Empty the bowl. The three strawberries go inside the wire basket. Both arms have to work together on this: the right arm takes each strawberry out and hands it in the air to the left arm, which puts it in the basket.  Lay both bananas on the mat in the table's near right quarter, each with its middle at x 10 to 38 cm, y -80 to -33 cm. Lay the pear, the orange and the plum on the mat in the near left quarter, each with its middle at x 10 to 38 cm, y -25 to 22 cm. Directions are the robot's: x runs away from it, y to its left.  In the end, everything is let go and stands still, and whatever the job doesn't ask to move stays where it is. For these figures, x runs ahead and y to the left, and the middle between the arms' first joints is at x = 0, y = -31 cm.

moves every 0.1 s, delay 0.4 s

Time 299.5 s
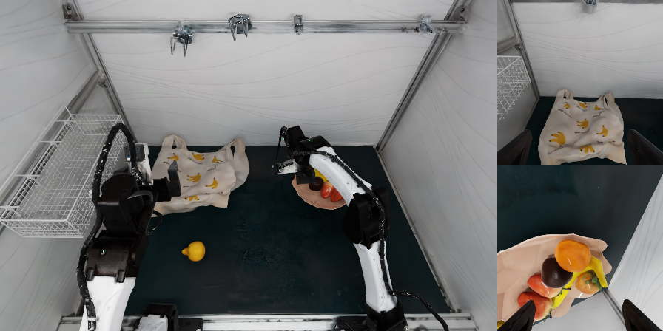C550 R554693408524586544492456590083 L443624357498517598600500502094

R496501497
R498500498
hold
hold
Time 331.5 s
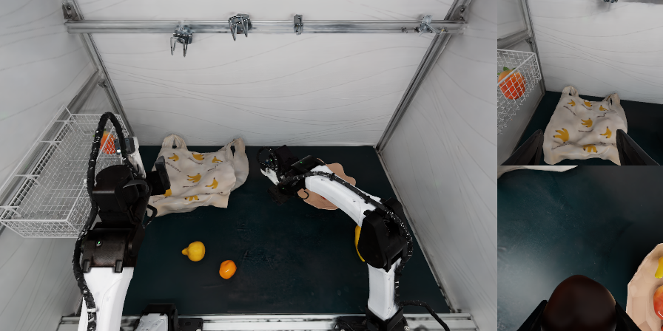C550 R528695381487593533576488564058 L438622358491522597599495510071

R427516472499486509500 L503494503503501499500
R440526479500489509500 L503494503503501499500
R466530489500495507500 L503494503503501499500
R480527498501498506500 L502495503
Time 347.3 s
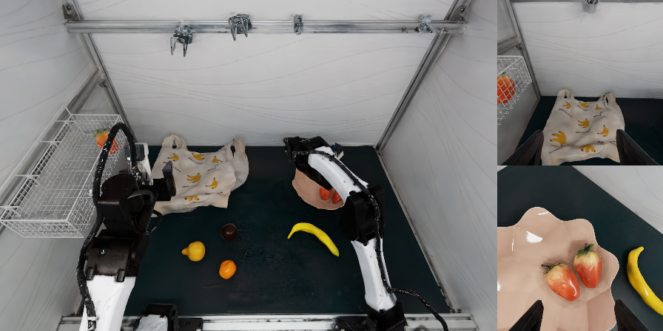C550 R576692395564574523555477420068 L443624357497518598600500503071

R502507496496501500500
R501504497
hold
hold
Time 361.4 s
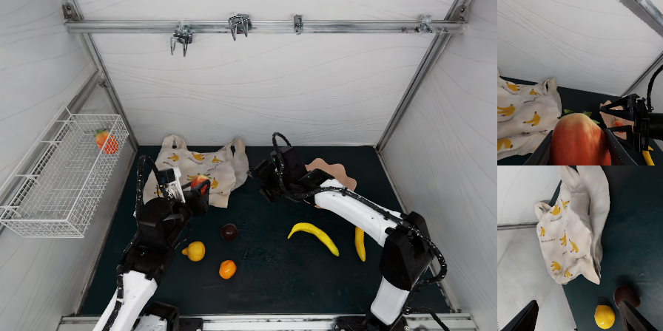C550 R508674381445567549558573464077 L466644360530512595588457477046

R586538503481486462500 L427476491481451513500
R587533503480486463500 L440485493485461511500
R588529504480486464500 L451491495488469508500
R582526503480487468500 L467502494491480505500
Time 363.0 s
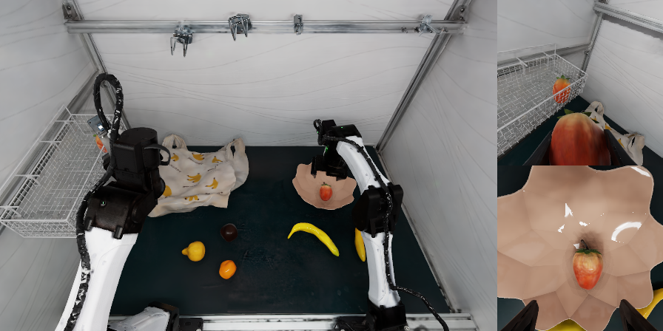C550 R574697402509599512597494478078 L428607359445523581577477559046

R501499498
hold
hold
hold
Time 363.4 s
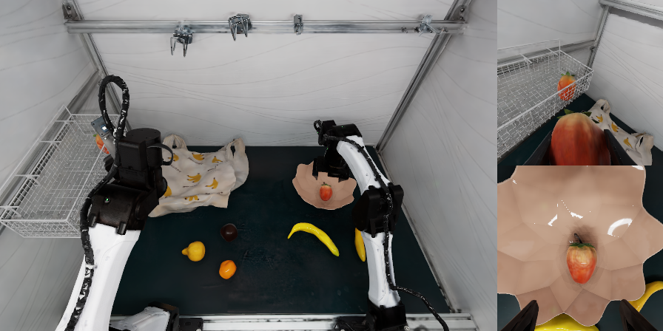C550 R575697399512599509597491478078 L427611359442525578576481562046

hold
R500511505501503501500 L490501504501499495500
R500522511503506501500 L479503509502498490500
R501533512502507501500 L459504513503494485500
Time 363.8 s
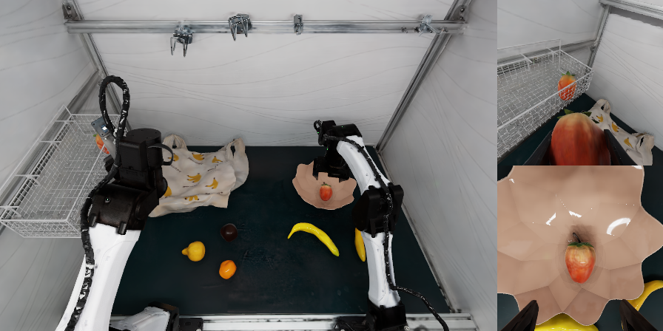C550 R576697399512599508597490478078 L427611359442525578576481563046

R503537514503508501500 L448503517504491483500
R504536513503506501500 L441502518504489482500
R505536511502504501500 L440502518505488482500
R504531509502503501500 L441508515502487482500
R503528508 L441514511500486481500
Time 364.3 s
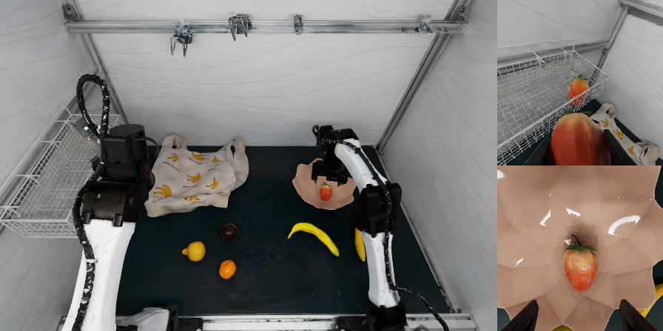C550 R576704399513599506596489475078 L415612360437530571567475570046

R502525506501502501500 L455528506491488479500
R502523504 L469541501482491477500
R502516504500501501500 L487544503480497479500
R502514501 L497542503481500481500
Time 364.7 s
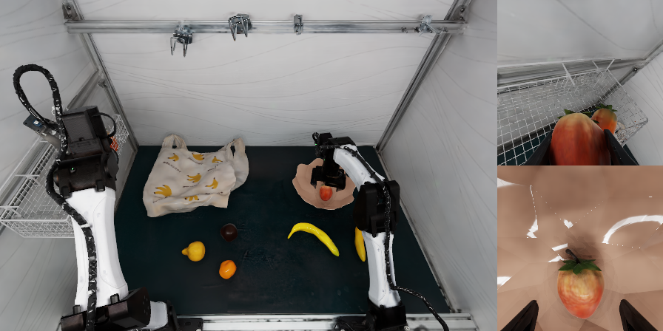C550 R577713400513599505595489472078 L391614364428539557545463581046

R501509502 L502535504488502487500
R500509502 L500526505495501493500
R500508501 L502527500497501496500
R500508501 L504523497499501497500
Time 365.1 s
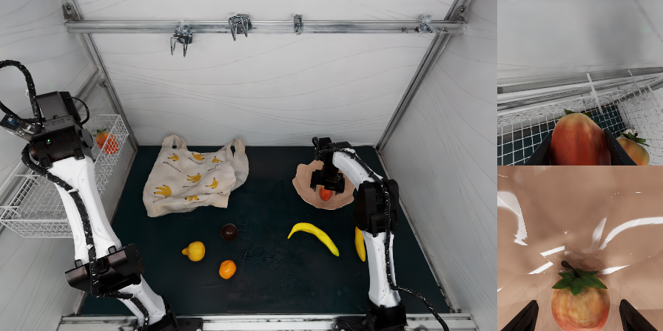C550 R578718400513599505595489472078 L378622367431559542528468590046

R500508501 L504506497503501500500
R500508501 L502490499506501501500
R500507500 L502489499505501501500
R499505499 L501492500504501500500
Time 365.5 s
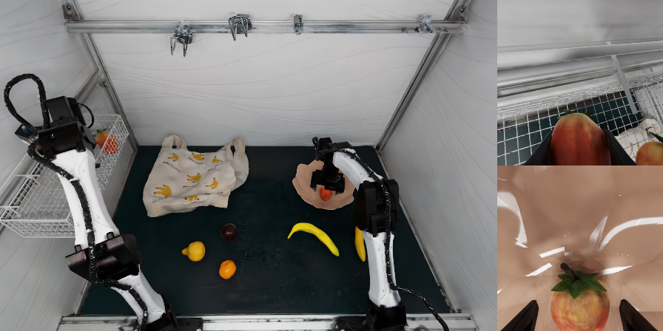C550 R578718400513599505595489472078 L378636368437570534526478594046

R499502499 L501492501504501500500
L501492500504501500500
L502492500503501501500
L502493499
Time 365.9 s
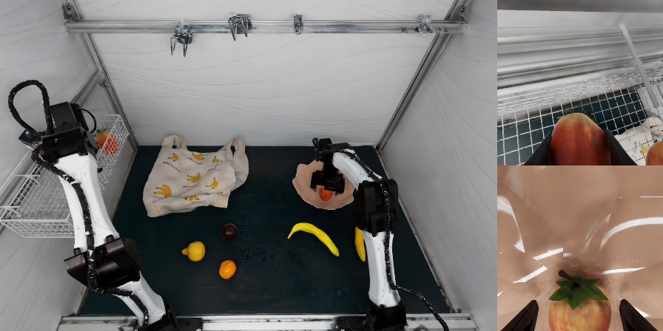C550 R578719401513599505595489471078 L378638367437570534526477594046

L501495499
L501498500
hold
L500503501
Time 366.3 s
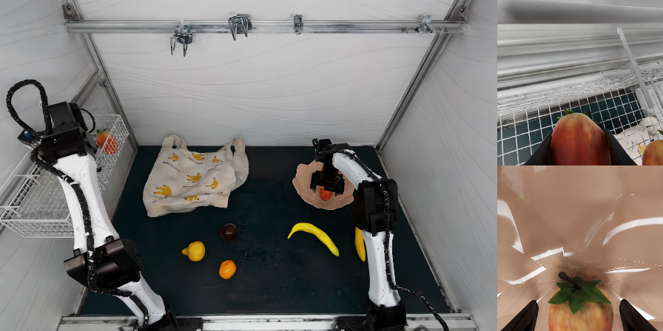C550 R578720400512599505595489471078 L378637367438570536526476593046

L500503501
L500503501
L500503501
L500503501
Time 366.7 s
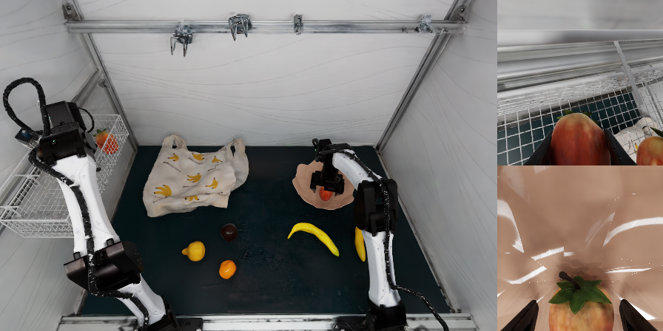C550 R578720400512599504595490471078 L379635367437568537527474593046

L500503501
L499502501
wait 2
R500499500500500499494 L500501501500500500523
R500499501500500499494 L500501501500500500523
R500499501500500499489 L501503498498500499515
R500499501500500500489 L502505495497500498500
R500499502501500500489 L501492497498500499500
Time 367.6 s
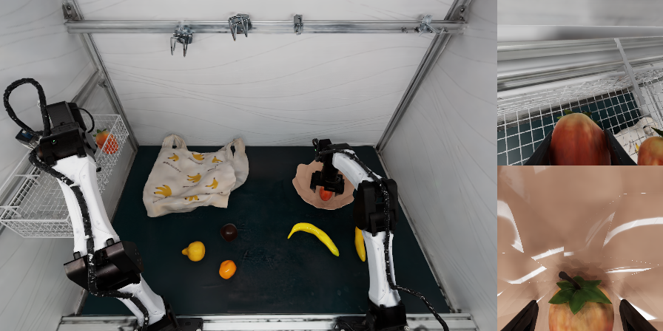C550 R578720400512599504595490471077 L379635367437568537527474593050

R500499502501500500489 L499479500500500501500
R500499500500500499489 L497452507512500509500
R501499497498500499489 L496437509521500515500
R500489494497501500489 L514438503525507517500
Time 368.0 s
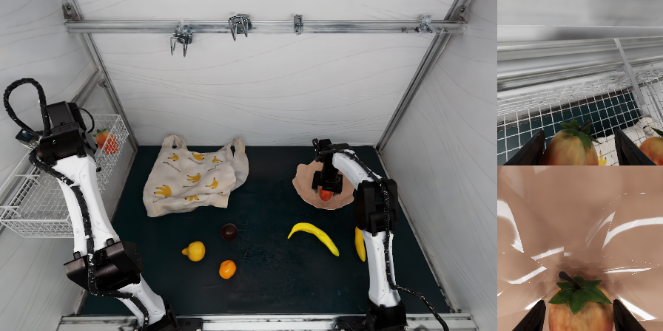C550 R578720400512599504595490471062 L379635367437569537526474593068

R500479492496501500489 L533432498529514518500
R488463496501503504489 L565447490523525512500
R477452499506505508494 L584455489518532506500
R452452497512509516494 L594470493515538504500
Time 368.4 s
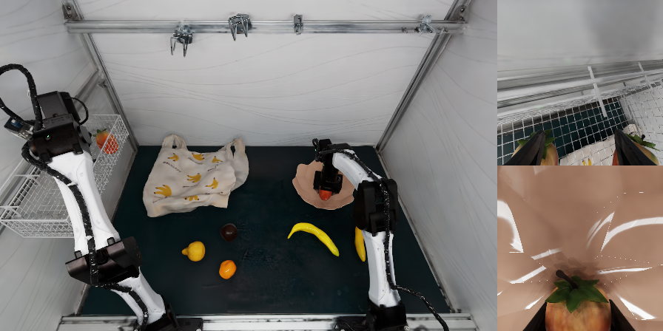C550 R578720400512599504595489471050 L377624370433560544529466589068

R428449494519510524494 L596483497513540503500
R412448486521510529504 L594499499513542504500
R406449485522511531500 L593503500515543504500
R409451488522512532500 L587514498518542505500
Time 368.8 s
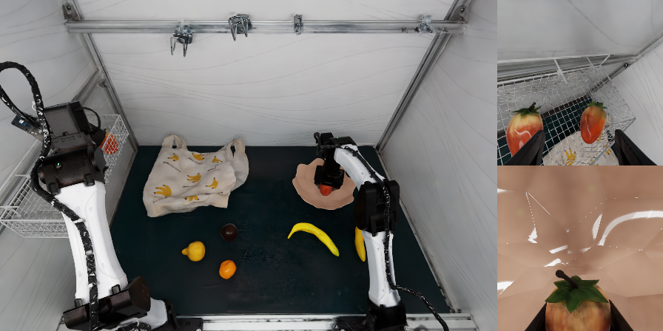C550 R576712401510599505594493467049 L397611365442542570551452571068

R413454488520512533500 L583519497520542505500
R415451488519512534500 L577527495522541505500
R416445490520511535500 L573527495525540504500
R416439490520511536500 L570528494527538504500
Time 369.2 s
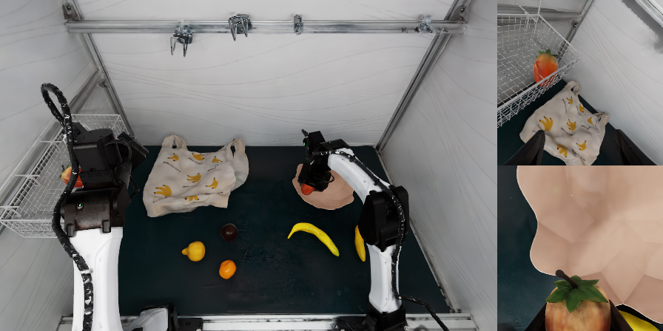C550 R553699393490597520590518461049 L427616362476535591575448540068

R416435489519510537500 L570527492529538504500
R417433488518509538500 L565526491528535503500
R419432488518508538500 L560525490527533502500
R426436487516506535500 L547520492522525501500
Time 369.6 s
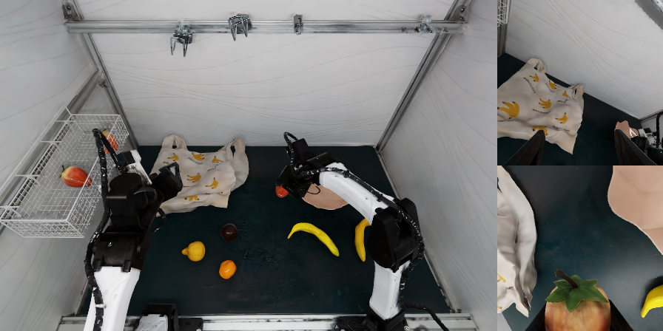C550 R528690385468588536578546457049 L449636359513525596585447503068

R433439487515505533500 L537515493517520500500
R449449489513504526500 L522501496512512500500
R462459490510502519500 L512493498508507500500
R478467497509502513500 L506486498507504500500
